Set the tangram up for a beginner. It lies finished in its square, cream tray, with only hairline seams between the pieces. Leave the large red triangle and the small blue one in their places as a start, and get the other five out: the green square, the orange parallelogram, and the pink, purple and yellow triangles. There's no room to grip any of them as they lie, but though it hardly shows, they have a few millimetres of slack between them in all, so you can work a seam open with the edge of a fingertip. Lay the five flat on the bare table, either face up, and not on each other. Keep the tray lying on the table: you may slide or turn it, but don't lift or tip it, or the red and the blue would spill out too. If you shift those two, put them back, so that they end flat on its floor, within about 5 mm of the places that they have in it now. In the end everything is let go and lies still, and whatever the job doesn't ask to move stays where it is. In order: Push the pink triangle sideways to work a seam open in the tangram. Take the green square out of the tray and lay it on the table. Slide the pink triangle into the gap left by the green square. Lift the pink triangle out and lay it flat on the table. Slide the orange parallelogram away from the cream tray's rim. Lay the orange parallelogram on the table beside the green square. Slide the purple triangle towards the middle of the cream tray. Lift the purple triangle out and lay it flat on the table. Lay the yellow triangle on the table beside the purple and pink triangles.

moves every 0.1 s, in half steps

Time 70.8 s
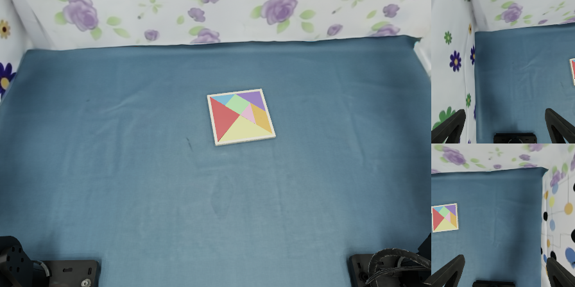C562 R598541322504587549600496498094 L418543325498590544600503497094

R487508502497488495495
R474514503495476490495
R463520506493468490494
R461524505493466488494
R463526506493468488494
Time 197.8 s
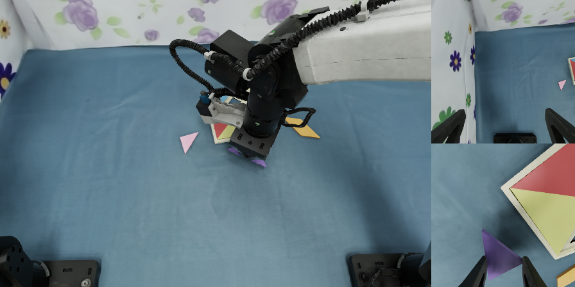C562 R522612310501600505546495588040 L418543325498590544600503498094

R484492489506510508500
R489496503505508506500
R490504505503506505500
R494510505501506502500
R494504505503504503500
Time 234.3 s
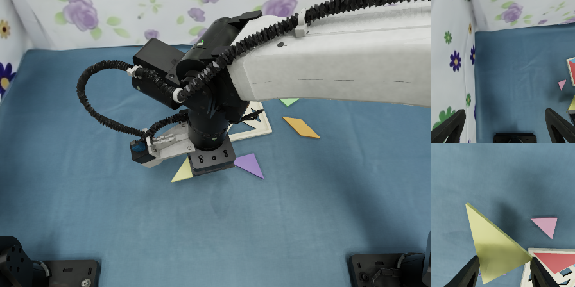C562 R498606302491599509475489596058 L418543325498590544600503498094

R496544484494512492500
R505554497493510490500
R508562500491508487500
R511566499492508485500
R511562499491506487500
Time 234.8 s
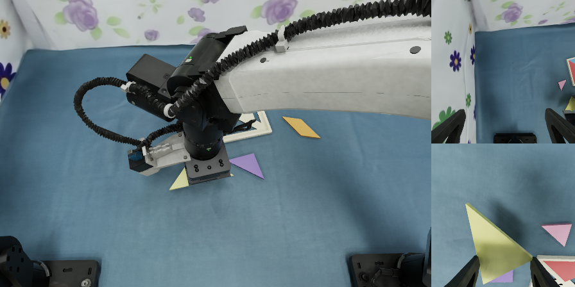C562 R498609300494600507477492597058 L418543325498590544600503498094

R508554500493506490500
R508554502493506490500
R506554500493506490500
R506556500493504490500
R506546502494504492500
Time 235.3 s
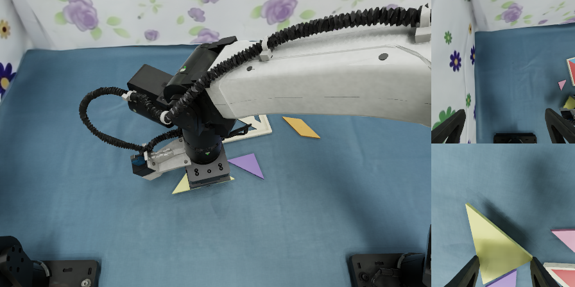C562 R498613300498600505477494597058 L418543325498590544600503498094

R503540503495504494500
R503536503495504494500
R501536502495504494500
R501536502495504494500
R503536503495504494500
R501528502497504497500
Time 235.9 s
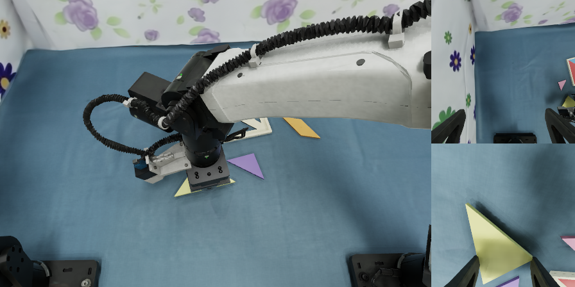C562 R499617299501600504477497597058 L418543325498590544600503498094

R499514504
R498504506
R501502504
hold
hold
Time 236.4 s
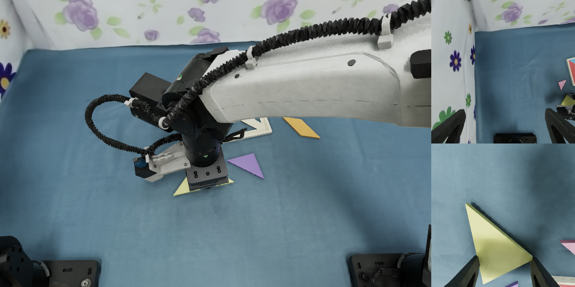C562 R498618300500600504479496598058 L418543325498590544600503498094

hold
hold
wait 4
R502502499501500498514
R502502499501500498511
R502500499501500498506
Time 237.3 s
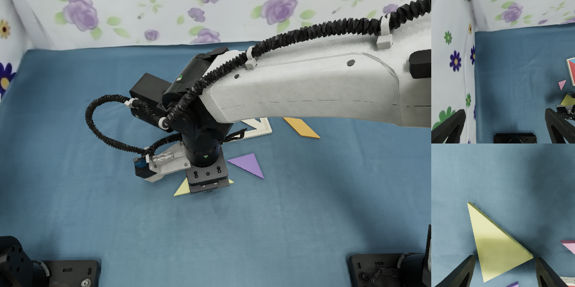C562 R498618300500600504479497598070 L418543325498590544600503498094

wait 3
R493464504506500508500
R485430508510500517500
R495402503510500517500
R503374497510500515500
R520372489507500512524
R535382481504500507524
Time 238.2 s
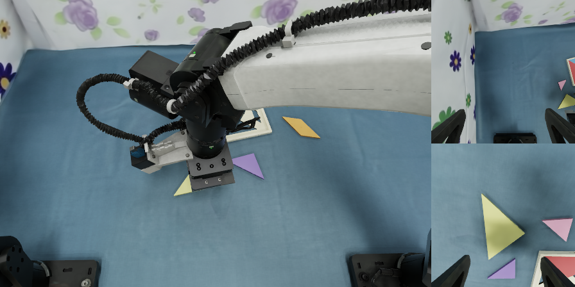C562 R499608300495600507480492598081 L418543325498590544600503498094

R527412485503500505513
R520438489
R512458493
R507464496
R505464497
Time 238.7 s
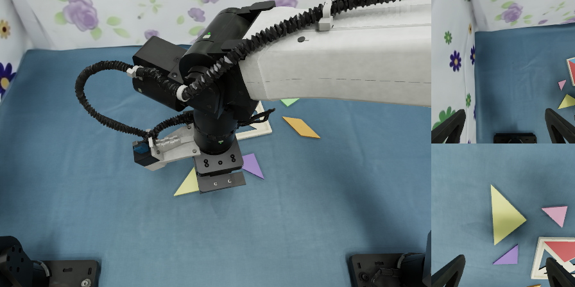C562 R502601298495600507480492598093 L418543325498590544600503498094

R505464497
R502466499503500505500
R498470501503500505500
R496482501
R495494503
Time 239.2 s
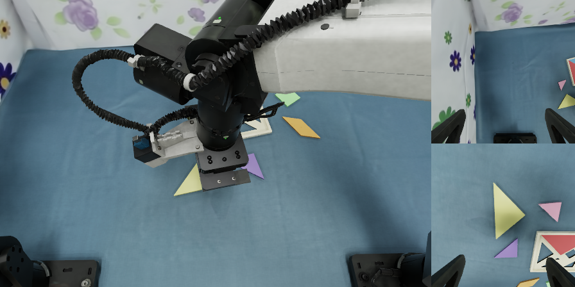C562 R502597298493599507480491598093 L418543325498590544600503498094

hold
hold
hold
hold
hold
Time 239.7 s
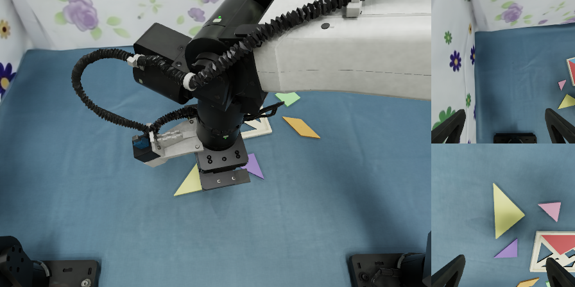C562 R502597298493599508480491598093 L418543325498590544600503498094

hold
hold
hold
hold
hold
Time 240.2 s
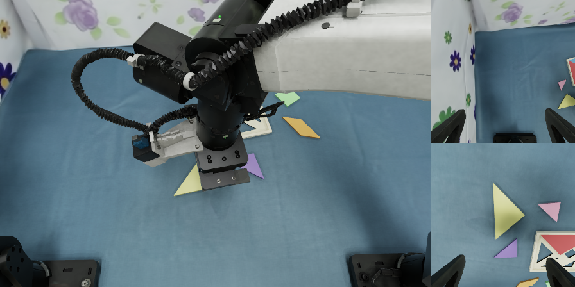C562 R502597298493599508480491598093 L418543325498590544600503498094

hold
hold
hold
hold
hold
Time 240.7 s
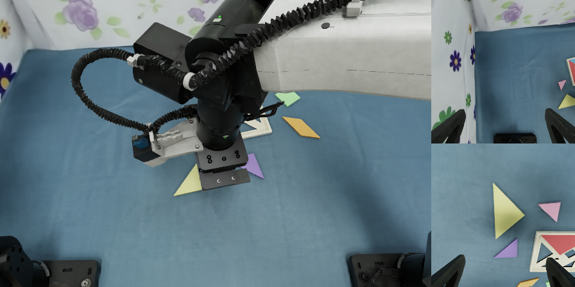C562 R502597298493599508480491598093 L418543325498590544600503498094

done
